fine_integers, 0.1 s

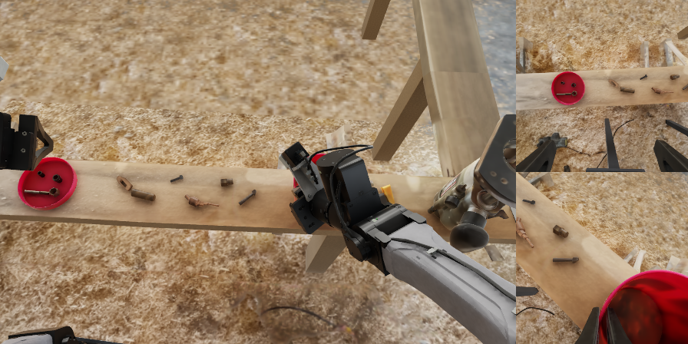R 338 -51 96, 49 45 -75, 71 -71 3, 8. L 277 360 307, 44 1 -90, 3 -100 0, 92. Camera 61 -11 766, 42 6 -91, 12 -99 -1
33836,-5106,9608,-25123,-10619,-9767,786,27695,35985,30739,-30587,-399,-7060,9200

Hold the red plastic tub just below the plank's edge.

34170,-4870,12208,-24870,-10568,-10323,0,27693,35980,30744,-30588,-397,-7063,9200
